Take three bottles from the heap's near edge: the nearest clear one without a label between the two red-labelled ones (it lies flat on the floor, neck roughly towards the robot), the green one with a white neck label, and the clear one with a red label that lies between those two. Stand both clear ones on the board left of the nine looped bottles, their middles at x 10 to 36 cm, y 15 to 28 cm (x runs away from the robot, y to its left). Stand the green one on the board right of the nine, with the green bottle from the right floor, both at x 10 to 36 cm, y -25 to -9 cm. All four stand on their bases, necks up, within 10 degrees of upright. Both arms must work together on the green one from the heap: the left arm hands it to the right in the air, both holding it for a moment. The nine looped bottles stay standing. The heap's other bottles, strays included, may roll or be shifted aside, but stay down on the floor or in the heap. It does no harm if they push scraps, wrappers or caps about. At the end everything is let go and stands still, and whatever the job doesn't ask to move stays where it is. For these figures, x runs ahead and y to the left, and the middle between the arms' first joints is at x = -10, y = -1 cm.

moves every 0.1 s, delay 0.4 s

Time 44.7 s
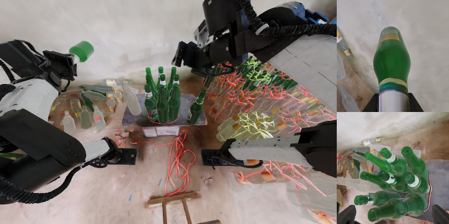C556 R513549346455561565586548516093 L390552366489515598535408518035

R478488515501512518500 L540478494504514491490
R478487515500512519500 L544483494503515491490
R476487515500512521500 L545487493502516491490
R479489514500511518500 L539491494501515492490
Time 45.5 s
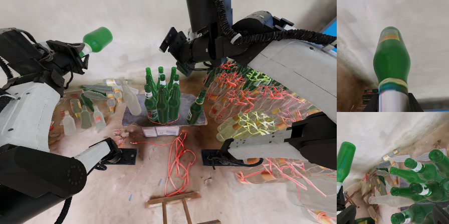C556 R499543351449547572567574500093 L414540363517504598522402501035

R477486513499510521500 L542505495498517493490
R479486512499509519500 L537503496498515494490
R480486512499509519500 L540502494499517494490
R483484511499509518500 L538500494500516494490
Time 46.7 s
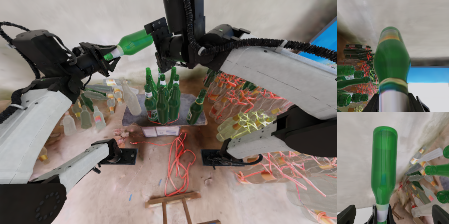C556 R485536357445529579528595484093 L448540358559500581503400498035

R495495505502503503500 L511504503499505498490
R496496504502503503500 L511505503498506498490
R496497504501503502500 L510505504498505499490
R497497504 L507505505498504499490
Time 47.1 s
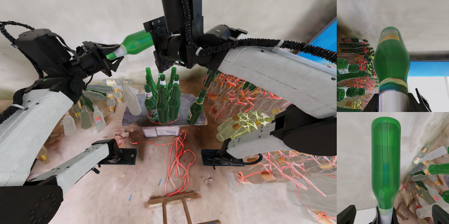C556 R484535357445528579524596483093 L452539357564498577501400497035

R498497503 L505506506498502499490
R500498501 L502505507
L502505507
L501505507
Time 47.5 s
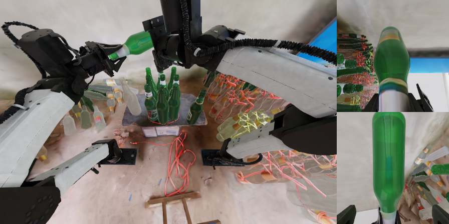C556 R483535358446526580522596483093 L455539356567498574500400497035

L501505507
L501505506
L501504504
L500502502
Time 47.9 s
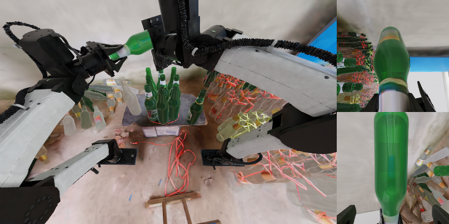C556 R483534358447525581521596484093 L456539356568498573500400497035

hold
hold
hold
hold
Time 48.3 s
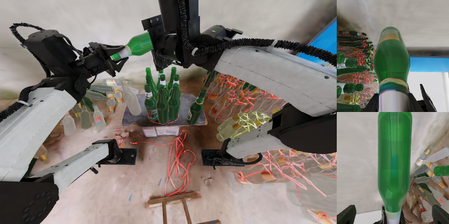C556 R483534358447525581521596484093 L456541357568499573499400499035

hold
hold
hold
hold
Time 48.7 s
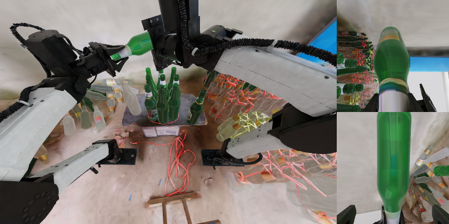C556 R483534358447525581521596484093 L456540357568498573499400498035

R496502507499498501500
R492504514498498502500
R485507525497497502500
R480512534496496503500
R486511528497497502500
R486510525497497502500
R486504521499497503500
R487501521500498503500
R489506521
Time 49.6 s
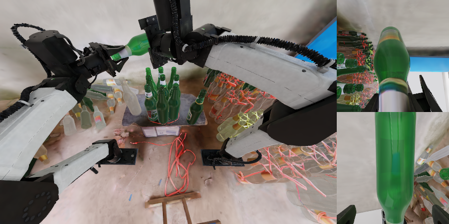C556 R478536365446527580520596482093 L456541358568498573499400498035

R491507520
R492505518
R494503517
R496502514
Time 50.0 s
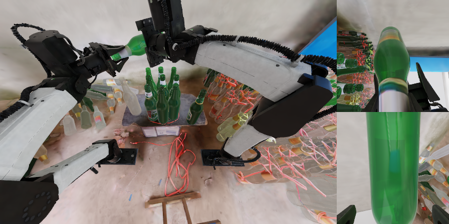C556 R474538369444527578520596481093 L456541358568498573499400498035

R496502514
R496504515
R495504516
R496506515
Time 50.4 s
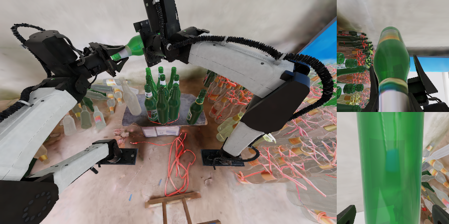C556 R471540373443528578520596480093 L456541358568498573499400498035

R498505512499500501460
R500504510500500501460
R501502509500500501460
R501502509500500501460
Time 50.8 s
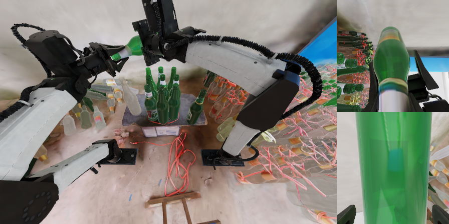C556 R469540375443527578519596480093 L456541358568498573499400498035

R501502509500500501460
R501502509500500501460
R501501508
R502501507
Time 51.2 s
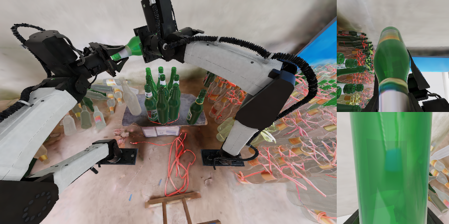C556 R469540376443528578519596480065 L456541358568498573499400498035

R502500506 L501498498
R503499505 L501498497
R503499504 L502498497
R503499504 L502498497
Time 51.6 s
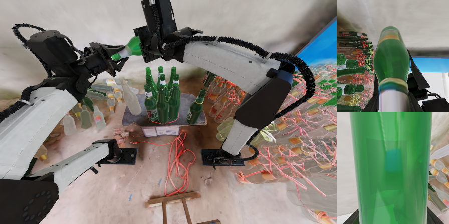C556 R468541376442528577520596480065 L456541358568499574499400499035

R503499503 L502498497
R503499503 L501498497
R503499503 L501498498
R503499503 L502498497
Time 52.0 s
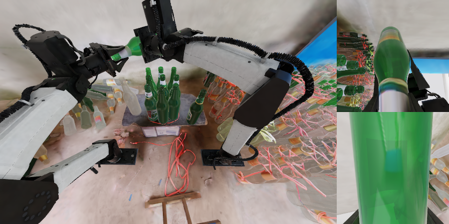C556 R468541377441528576519596480065 L456541358567499574499400499035

R503499503 L502498497
R503499503 L501498498
R503499503 L501498498
R502499503 L501498498
R502499503 L502498497501502500530
R502499503 L502498498501501500530
R502499503 L502499498500501500525
R498492493 L498509505495499500500
R493489487503496499490 L496511508494497499500
R493489487503496500490 L496511508494497499500
R495489488503496500490 L497511508494498499500
R495489488503496500490 L489511499494494499500
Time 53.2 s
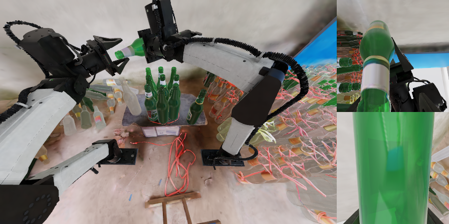C556 R471544381445529578518596476065 L457538356570495571500400493064

R495489489503496500490 L481510490495491500500
R496490490502497501490 L471510480496486500500
R500490494501498501490 L463511474497482500500
R506492500 L467512478497482500500
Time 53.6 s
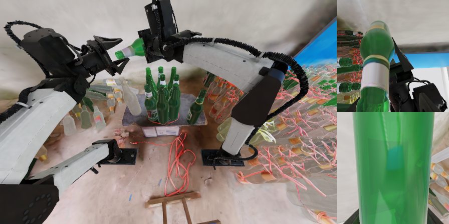C556 R471544381446529579518596477065 L457538356570495571499400494064

R520494503498501500490 L464517486495480502528
R532497505495501498490 L460523493493478503528
R529498505495501500490 L466527500492482503515
R533496501492500501490 L466531505489483504500
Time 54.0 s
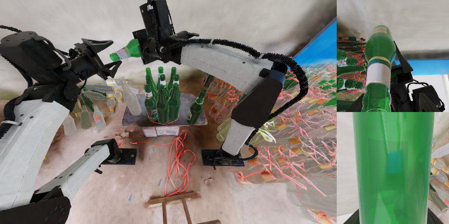C556 R466543377442528576519596479065 L451538350563496577500400495064

R535497496490498502490 L463535510487482504500
R531501494489498502490 L464533510488483504500
R535502496487499503490 L460531510488482506500
R537505496485499504490 L457530510488482507500
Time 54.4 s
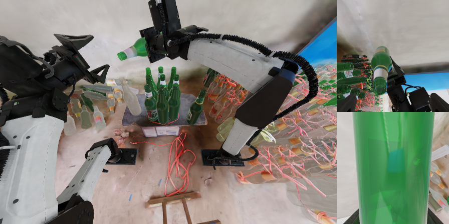C556 R475543379444533576523594476065 L439536343546495589505400492091

R532507496485499504490 L460527509488483507500
R533506495484500505490 L459529509487484507500
R534503494484501507490 L458530508486484508500
R530499493485501508490 L460528506487485507500
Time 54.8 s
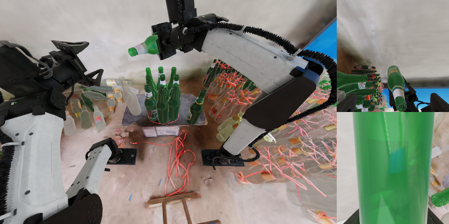C556 R486542379444540573524592468065 L429541345531503595509400500091

R533495493485502509490 L459529506486486507500
R534493493485502510490 L457530505485487508500
R529491492486502511490 L461527504486488507500
R531493492485503512490 L461530504485489507500
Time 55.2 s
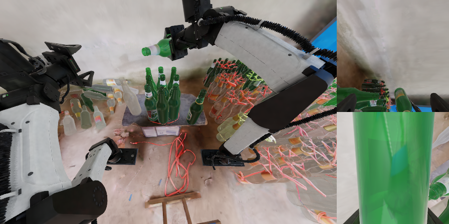C556 R497545380446549568525587457065 L419544348517510598515401508091

R532496491483503513490 L461533503483490508500
R527497491483503513490 L464530501485491507500
R526501491482503514490 L464532501484493508500
R523505490481503516490 L464536501482494508500
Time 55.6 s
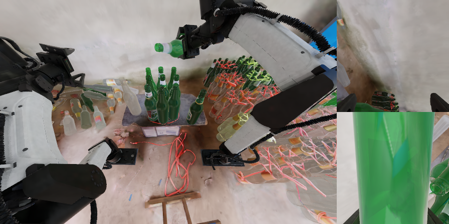C556 R512547381447557563520580444065 L405549351501522598520404521091

R518507490481502516490 L467535500483494507500
R517511491480502517490 L468539499482495506500
R515514490479501518490 L468542498481496507500
R510515491480501518490 L471538498482497506500
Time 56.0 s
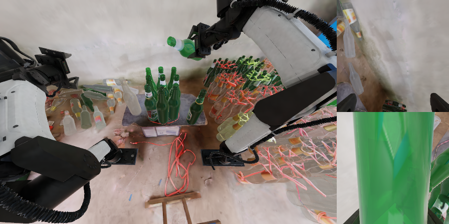C556 R524547381446561559511574433065 L394554353491532594524409533091

R508521492478501519490 L472543498480499506500
R506528491476500521490 L474546497479500506500
R504530491476499520490 L477543496481500505500
R503533491475499521490 L478548494480501505500
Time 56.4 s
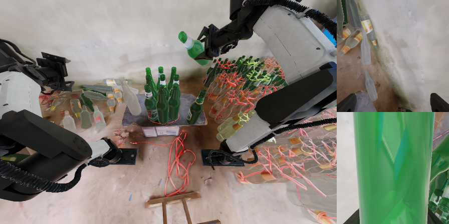C556 R533549380443561554500566425065 L383561355484543589528416546091

R500533492475499522490 L479550493479502505500
R497533493476499522490 L482546494481502504500
R496535494476498523490 L484549493480504504500
R495535496476498525490 L485551492479505504500
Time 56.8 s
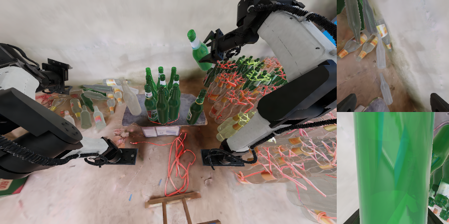C556 R538552380437560550492558419065 L376569357481553583532424556091

R494532497478498524490 L486547492481504503500
R492535499477498526490 L488551491480505502500
R491537499477497527490 L489554490479506502500
R490535498477497526490 L490549490481506502500
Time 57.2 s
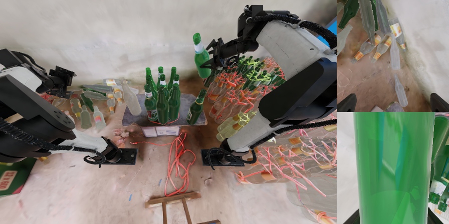C556 R542559377430558542485545412065 L369581359480564574538436567091

R490537497477496527490 L491552490480507502500
R490536496476496528490 L491553490479508502500
R490533495477496527490 L491548490481508501500
R491537494477497526490 L492551490480509500500
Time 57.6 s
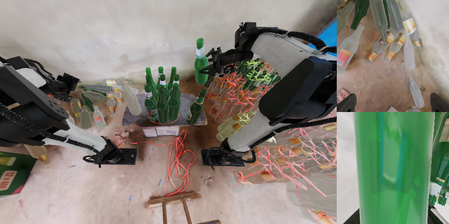C556 R542567377422552535481533408065 L364593360480573565544447573091

R491539493478497526490 L493553489479510500500
R491536492478498524490 L495550488480509500500
R492537493480498522490 L496554486479510499500
R493537493481498520490 L497555485478511498500
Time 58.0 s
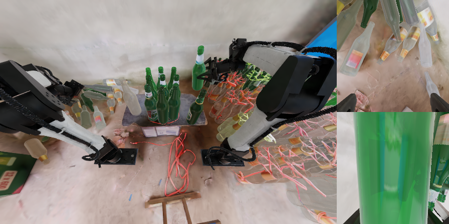C556 R542577378415545529479522405065 L360605361482581556550459576091

R494532492482498519490 L497550486479511498500
R495532491482499517490 L499553485478512497500
R495532490483499516490 L500555483477513496500
R495528489483499516490 L501552483479511495500
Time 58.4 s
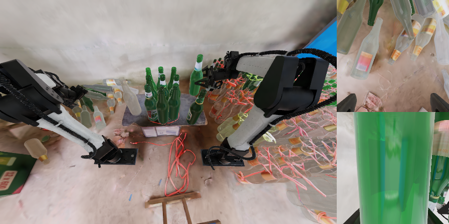C556 R541587378411539526479515403065 L355616362483587547557470576091

R495527489483498516490 L503555481477512494500
R495525488482498515490 L505554480477513494500
R495523487482499515490 L505551480478513494500
R494522486482499515490 L507548478479512493500
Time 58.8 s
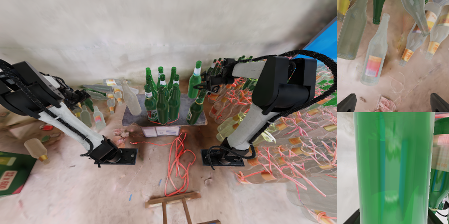C556 R541595378411537525479515403065 L350627364484592537565482574091

R494521485482498515490 L510543477480510492500
R494519486482498515490 L512538478482509492500
R494518485482498515490 L514534477483508492500
R494516485482498515490 L516530476484506492500
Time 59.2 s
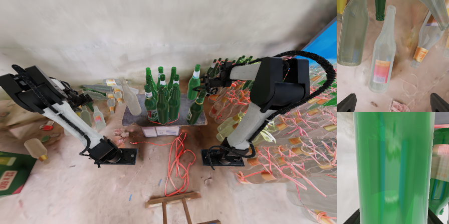C556 R541599379410537526479515404065 L345639365487595527572491569091

R494515484481498515490 L517529476484506492500
R494514484481498515490 L517529477485505492500
R494513483481498515490 L517529477485505491500
R494511483482498515490 L518530477485505491500
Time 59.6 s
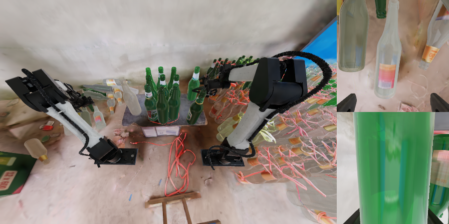C556 R541602379411536526478515404065 L342645366488597521577496564091

R494511483482498515490 L519529477485505491500
R494511483482498515490 L520526476486504491500
R494511484483499513490 L521522477487504491500
R494510485484499511490 L521520477488503491500
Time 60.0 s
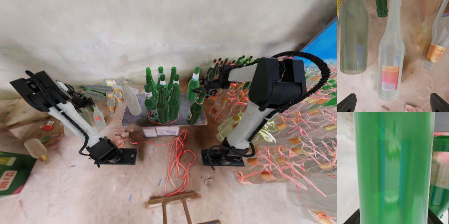C556 R541603380410536526478515403065 L341648366488598518578498562091

R494510487486499507490 L521520478489503492500
R496509491488500504490 L521520477489502492500
R497509492491500501490 L521521477488502492500
R498509493492500499490 L521520478489502492500
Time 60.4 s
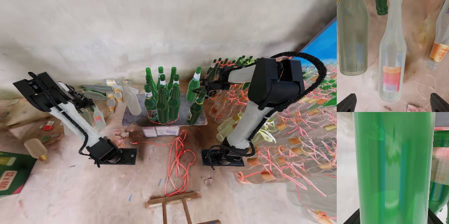C556 R541603379408530524478510403065 L341650366489598516580499560091

R498508495494500498490 L519517481491501492500
R499508495494500498490 L515510486493501494500
R499508496495500497490 L510504492496501496500
R499508497496500497490 L506501496
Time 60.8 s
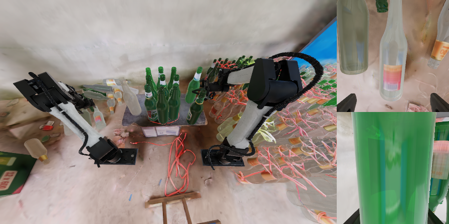C556 R540603377406525521479503402065 L341651365490599513580500560091

R500507498497501497490 L503501498
R500507499497501497490
R500507499497501497490
R500507499497501497490 L499499502
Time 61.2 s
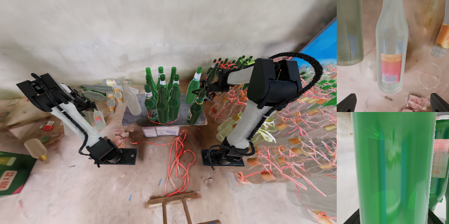C556 R540603376405524520479500402065 L345655361496600506581500559091

R500507499497501497490 L499499502
R500507499497501497490 L499499502
R500507499497501497490 L499499501
R500507499497501497490 L499499501
R500507499497501497490 L499499502
R500507499497501497490 L499499501
R500507499497501497490 L499499501
R500507499497501497490 L499499501
R500507499497501497490 L499499502
R500507499497501497490 L499499501
R500507499497501497490 L497510501498500499500
R500507499497501497490 L496520502496501497500
R500507499497501497490 L494534502492503495500
R500507499497501497490 L495541500490504493500
R500507499497501497490 L498532497491504494500
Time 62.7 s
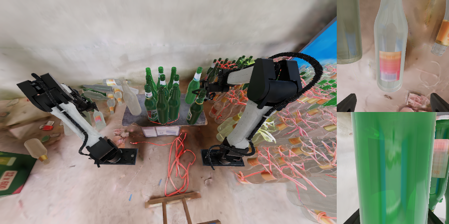C556 R540603376405524520479500402065 L346655360497600505581500558091

R500507499497501497490 L501529494492503495500
R500507499497501497490 L501528493492503496500
R500507499497501497490 L499530495495502498500
R500507499497501497490 L501533494496501499500
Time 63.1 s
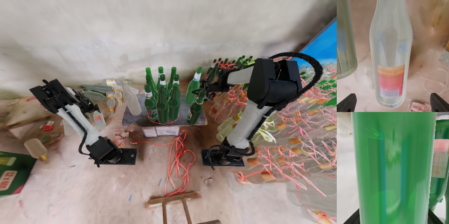C556 R540603376405524520479500402065 L344667362502600500582499557091

R500507499497501497490 L503529493496501499500
R500507499497501497490 L498524497
R500507499497501497490 L494517501
R500507499497501497490 L492511503501501504500
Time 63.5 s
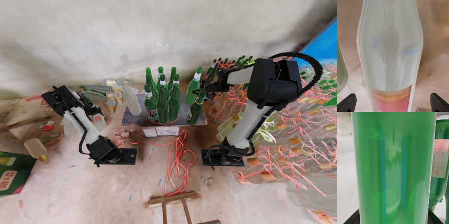C556 R540603376405524520479500402065 L344677361506600495583498555091

R500507499497501497490 L491505505502501504500
R500507499497501497490 L491504505502501504500
R500507499497501497528 L492503504501500503460
R500507499497501497528 L493503503501500503460
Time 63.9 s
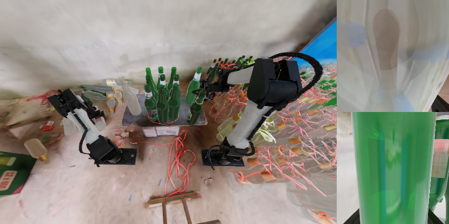C556 R540603376405524520479500402065 L347685359510599491583497555091

R500506499498501497524 L494503503501500503460
R501497505505500499500 L495503504501500502460
R502489508509500500500 L495503503501500502460
R502489508509500500500 L495503503501500502460
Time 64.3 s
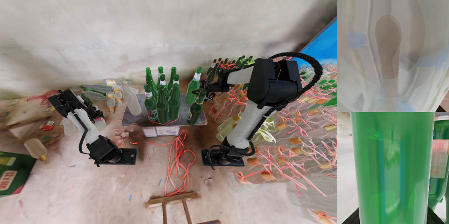C556 R540605375405526520479496402079 L346685359508599491584498555069

R510484507509502500500 L497493501503501503490
R518480505509504500500 L498483500505501503490
R527474502508507500500 L500469498507502504490
R535468499508510500500 L500455497508503505490
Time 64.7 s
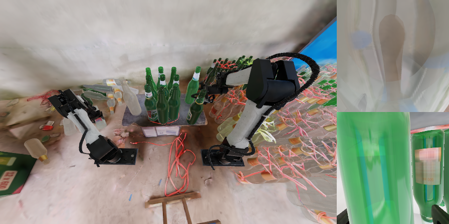C556 R539608374406529518478490403091 L346685359507599491584499555065

R529469496507509500500 L498453501508503505490
R524473493505507500500 L491440507511503507490
R521478492502506501500 L484428513514503510490
R516484493501505501500 L482433515514502509490
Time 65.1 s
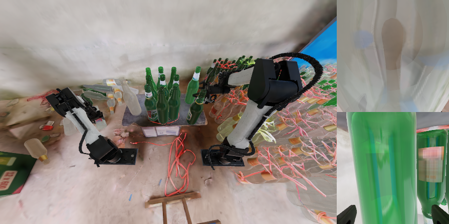C556 R544606375407529523474493404091 L348685357506600492584499554065

R512485493502504501500 L480439516513501508490
R510484493503503501500 L483441515514501508490
R511483494503503500500 L490442508512501506490
R513483495503504501500 L494439505512501505490
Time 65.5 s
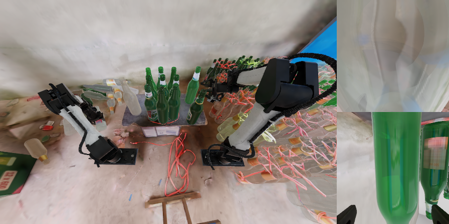C556 R552601375410529532466496406091 L352678353505600493586499550065

R509484495503503500500 L490438509512502507490
R506486495503502500500 L489440510513501507490
R503488495 L490446510512501507490
R503490495 L491452510511501506490
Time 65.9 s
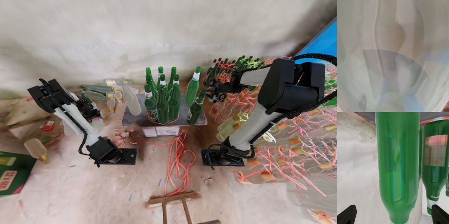C556 R555599374411529535462495407091 L350670354501600499587499549065

R503490496 L491456510510501505490
R503490496 L491457510510501505490
R503491497 L491456509510501505490
R502494498 L491455509511500506490
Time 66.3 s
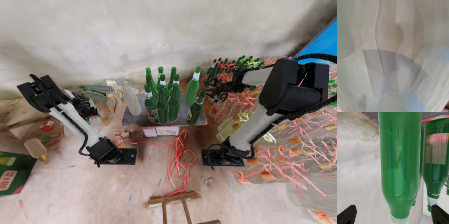C556 R556598374411529536461496408091 L350662353499600502588500548065

R500498498 L490454509511500506490
L490457510511500506490
L489460511510500506490
L490463511510500505490
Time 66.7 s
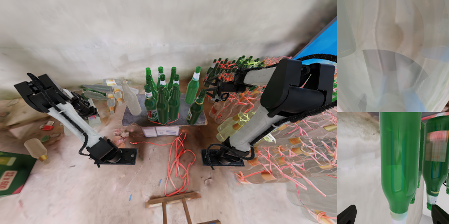C556 R557596373412529537460498408091 L351660353499600504588499547065

R500498501 L490464511509500505490
R500498501 L490464511509500505490
L490464510509500505490
L490466510509500505490
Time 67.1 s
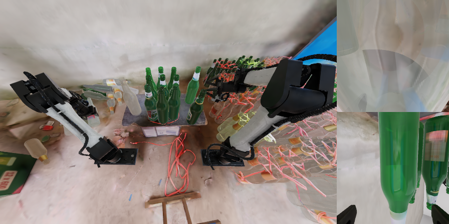C556 R557596373412529537460497408091 L351658353498600505589500547065

L491471509507500505490
L493479508505500504490
L497489505503500502490
L499498502
